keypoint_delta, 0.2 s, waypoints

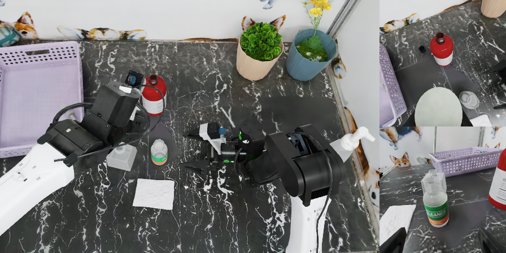R 45 804 343, -99 11 5, 6 11 99, 92. L -87 647 361, 18 70 69, 94 9 -34, 35. Camera 858, 6 89 46, 100 -7 0

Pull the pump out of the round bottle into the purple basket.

R514467490482510562540478561 L470492516477519480545525462
